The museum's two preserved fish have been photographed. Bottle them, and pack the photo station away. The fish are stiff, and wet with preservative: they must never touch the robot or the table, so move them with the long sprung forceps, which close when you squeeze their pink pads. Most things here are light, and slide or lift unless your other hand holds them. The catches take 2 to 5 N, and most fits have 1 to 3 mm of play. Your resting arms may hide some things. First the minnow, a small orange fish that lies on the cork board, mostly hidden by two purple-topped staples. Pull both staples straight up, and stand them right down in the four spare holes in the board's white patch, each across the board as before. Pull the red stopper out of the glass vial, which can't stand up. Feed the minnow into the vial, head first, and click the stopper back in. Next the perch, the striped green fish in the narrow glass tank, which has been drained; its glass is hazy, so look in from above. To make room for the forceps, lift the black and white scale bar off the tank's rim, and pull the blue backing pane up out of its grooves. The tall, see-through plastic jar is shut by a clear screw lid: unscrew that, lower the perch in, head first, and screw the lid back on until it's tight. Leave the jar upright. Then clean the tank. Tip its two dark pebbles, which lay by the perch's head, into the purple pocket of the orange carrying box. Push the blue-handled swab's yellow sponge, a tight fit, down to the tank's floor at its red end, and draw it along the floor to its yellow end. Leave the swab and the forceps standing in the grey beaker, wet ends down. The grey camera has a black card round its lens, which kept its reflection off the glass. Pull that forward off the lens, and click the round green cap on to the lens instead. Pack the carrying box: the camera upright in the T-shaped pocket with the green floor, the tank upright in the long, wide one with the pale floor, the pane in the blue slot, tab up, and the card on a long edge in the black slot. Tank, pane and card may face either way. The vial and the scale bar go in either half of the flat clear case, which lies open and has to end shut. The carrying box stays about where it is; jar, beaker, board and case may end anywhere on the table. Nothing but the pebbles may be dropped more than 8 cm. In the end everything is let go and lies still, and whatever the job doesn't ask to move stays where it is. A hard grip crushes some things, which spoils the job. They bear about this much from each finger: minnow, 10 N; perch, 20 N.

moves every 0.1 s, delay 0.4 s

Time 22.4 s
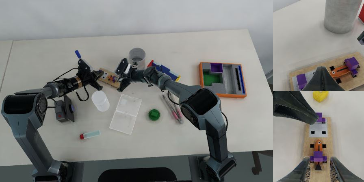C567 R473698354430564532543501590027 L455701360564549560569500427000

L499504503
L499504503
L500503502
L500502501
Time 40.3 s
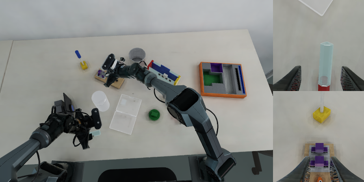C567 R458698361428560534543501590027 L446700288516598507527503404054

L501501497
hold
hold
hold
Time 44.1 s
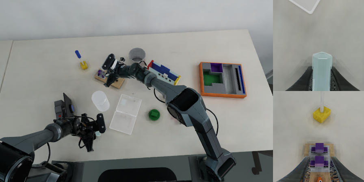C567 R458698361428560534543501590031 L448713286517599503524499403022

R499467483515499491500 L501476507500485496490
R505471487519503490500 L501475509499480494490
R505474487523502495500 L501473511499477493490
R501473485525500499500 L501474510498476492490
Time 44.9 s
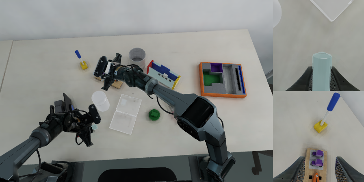C567 R459678351435560548536469588041 L447700290521597510547499412022

R505471484524492505500 L503476510496477489490
R500470477523487506500 L503477510495477488490
R495471469519483507500 L503477511495477488490
R493473463517480508500 L503477511495477488490
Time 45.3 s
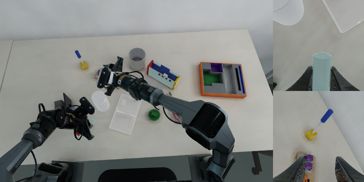C567 R462671347432544558533448579041 L446694293526596514568492427022

R493476458514478507500 L504477512495478487490
R495479455512477506500 L505478512495478487490
R497483455510476504500 L505478513495479486490
R498486455508476503500 L505479514494479485490
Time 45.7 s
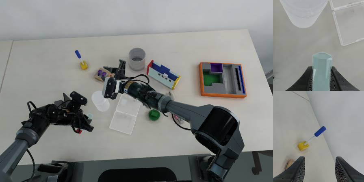C567 R464664339422528557526433569041 L445688297532593517582482446022

R498491468505483503500 L505479515494480485490
R498494482502490502500 L505481516494480484490
R498496492501496502500 L506482517493480484490
R499497497 L506482518493481484490
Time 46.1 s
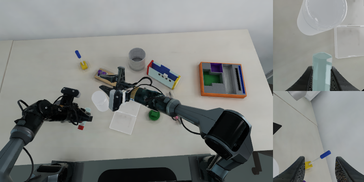C567 R463658326409518538513425565041 L445683301539590522590469468022

R498497497 L506482519493481483490
R498497497 L506483519494481483490
R499497498 L506483520494481482490
L506483521494482482490
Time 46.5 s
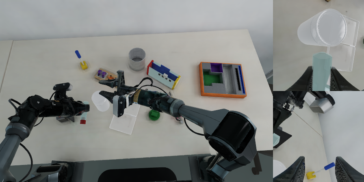C567 R463657320406516529507423564041 L445678306546585527589455491022

L505483523494482482490
L505483523494482482490
L505484523494482482490
L505485523494482482490
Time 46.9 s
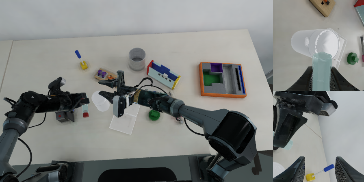C567 R463656320405515529507423564041 L446675312553578533580441512022

L505485524494482482490
L504486525495482483490
L505486525495482483490
L506487523495482484490
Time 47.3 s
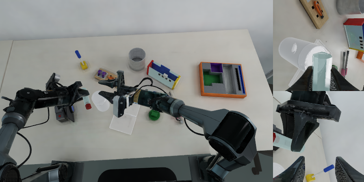C567 R463656320405514528507423564041 L446672319559571539564430532022

L505488517497487488490
L505489515497489489490
L506491513496490489490
L507491513496490489490
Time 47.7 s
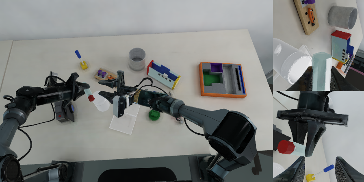C567 R463656320405514528507423564041 L447670326562564546543423547022

L506491510497492491490
L507491509498492491490
L508491508497491491490
L510492509496490489490
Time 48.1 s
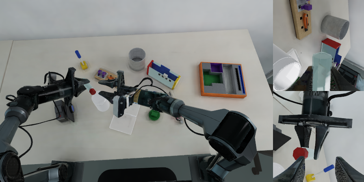C567 R463656320405514528507423564041 L447669330561559552528422556022

L508494506496493491490
L506494503498496494490
L505495501499498496490
L505495501
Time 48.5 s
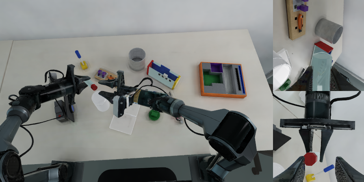C567 R463656320405514528507423564041 L448668333561556556517422560022

L505495500
L504495500
L503496500
L503497500
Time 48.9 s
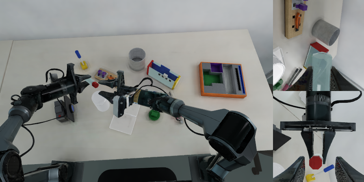C567 R463656320405514528507423564041 L449668334560555558510423563022

L502497499
L502498499
L501498499
hold
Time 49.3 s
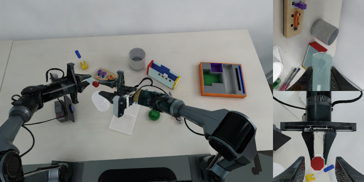C567 R463656320405514528507423564041 L450667334561554558508423563022

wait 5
R495504504
R492507507
R490508509499500500500
R490508510
R491506509
R492505508
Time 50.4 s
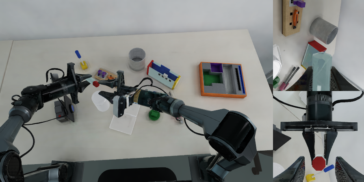C567 R463656320405514528507423564041 L450667334561554558507423563022

R493504508
R492504508
R492504508
R493504506
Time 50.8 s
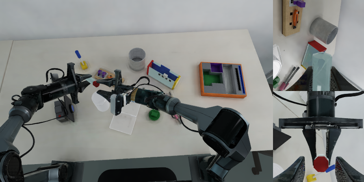C567 R460659322405515528507424564041 L450667334561554558507423563022

R496503505
R497502503
R497502503
R497501502
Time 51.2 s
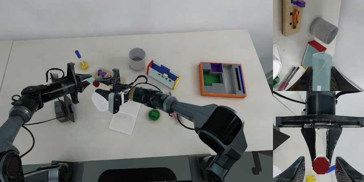C567 R458660324405515528507424564041 L450667334561554558507423563022

R498502503500500500460
R499501502499501500460
R499501501499501500474
R499501501500500500480
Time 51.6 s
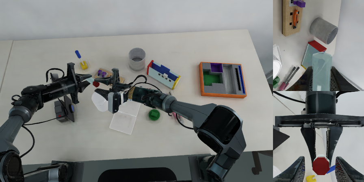C567 R458660324405515528507424564041 L450667334561554558507423563022

R500501502500501500480
R500501501500501500480
hold
hold
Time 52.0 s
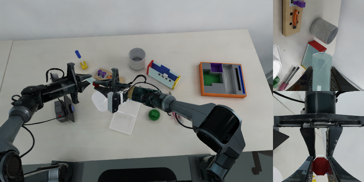C567 R457660325405515528507424564020 L450667334561554558507423563022

hold
hold
R504499497
R507497494
R511495490
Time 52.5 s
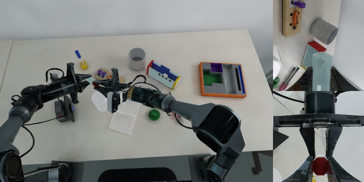C567 R457660325405514529508424564020 L450667334561554559507423563022

R513492487
R517490484499500499490 L496501502
R521488481498500499490 L494502504
R521494491491504498490 L493502504500498502490
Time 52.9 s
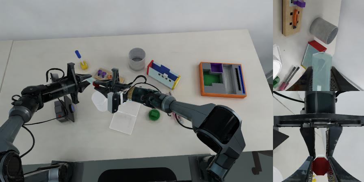C567 R458660324405514529508424564020 L451667334562553558508423563022

R520502501486508496490 L496501503
R519508510481512496490
R519512513480513495490
R519514513480514496490
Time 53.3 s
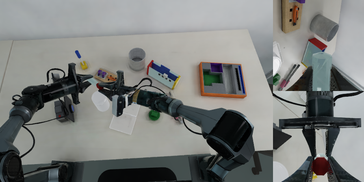C567 R463657320406516530508425566020 L451666334562553557508423563022

R519514513480514496490
R518512513481515497490
R518510513482516498490
R519510513483516498490
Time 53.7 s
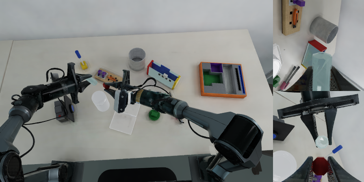C567 R469661323412528537514439578020 L451666334561554558508423563022

R519510513483517499490
R520510512484518499490
R520510512485518499490
R521511512485518499490
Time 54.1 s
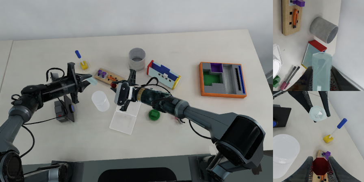C567 R474668328421542544526457586020 L451666334561554558508423563022

R520511512485519500490
R521513511485520500490
R522515511486520499490
R523518510486520498490
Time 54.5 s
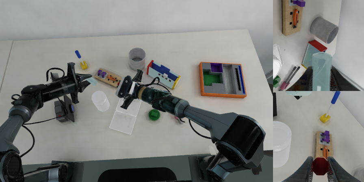C567 R480673332432553550542473586020 L451667334561554558508423563022

R523519510486521499490
R524519509486522499490
R524519509487522499490
R525518509488522499490
